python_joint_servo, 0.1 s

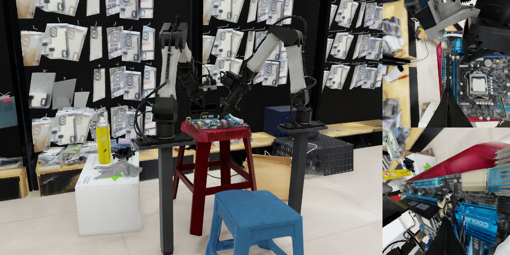R joints 36 101 47 -9 -17 59, 271 -52 465, 18 50 -85, -28 -80 -53, 0. L joints -32 115 81 -38 27 61, 332 14 519, 0 -54 -84, -99 11 -6, 2. Camera -1019 617 784, 90 -36 -25, -37 -93 1
right.servo_j([0.625, 1.766, 0.821, -0.151, -0.304, 1.038])
right.gripper.move(0.000)
left.servo_j([-0.551, 2.004, 1.414, -0.659, 0.476, 1.061])
left.gripper.move(0.002)

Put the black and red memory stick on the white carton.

right.servo_j([0.623, 1.806, 0.803, -0.184, -0.271, 1.036])
left.servo_j([-0.546, 2.007, 1.417, -0.622, 0.487, 1.062])
left.gripper.move(0.000)
